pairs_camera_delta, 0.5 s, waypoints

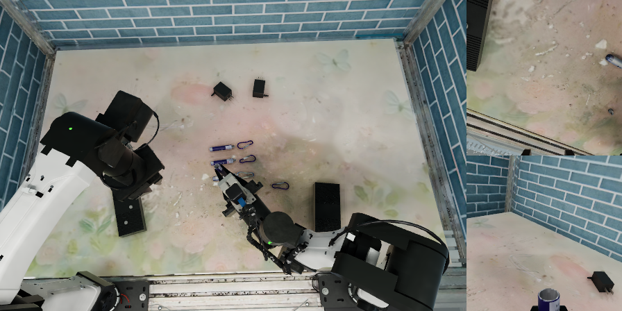R -26 35 694, -62 -75 24, 77 -64 0, 12. L -170 60 660, 19 36 91, 77 -63 9, 21. Camera 828, -2 -34 -94

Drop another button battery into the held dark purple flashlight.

R: position x=+0 y=+0 z=+0 grip=-12 | L: position x=-92 y=+68 z=+123 rotation rx=+1.4 ry=-8.3 rz=+5.8 grip=+1
